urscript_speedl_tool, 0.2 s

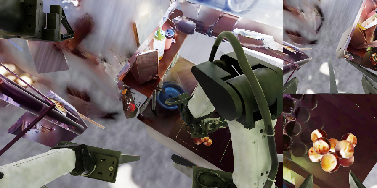R 202 724 120, 38 92 -1, 2 -2 -100, 52. L -227 247 256, 10 89 44, 99 -3 -17, 92. Camera 829, -9 92 38, 100 9 0

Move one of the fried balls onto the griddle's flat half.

speedl(in_tool([-0.030, -0.013, 0.069, 0.00, 0.00, 0.00]), a=5) # right
rq_move(115) # right
speedl(in_tool([0.000, 0.000, 0.000, 0.00, 0.00, 0.00]), a=5) # left
rq_move(0) # left
